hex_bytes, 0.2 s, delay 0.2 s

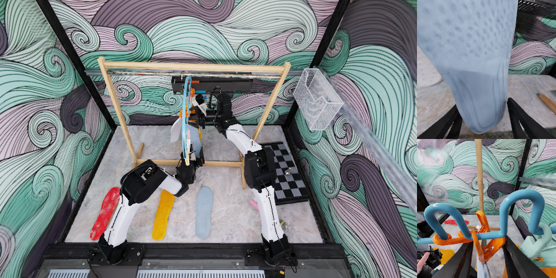R -108 557 613, -100 0 -3, -3 -1 100, 43. L -75 767 594, 12 2 99, 99 -11 -12, 68. Camera 877, 0 76 65, 100 1 0

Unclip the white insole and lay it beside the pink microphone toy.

8008008008008008008678027F78008028107F3694
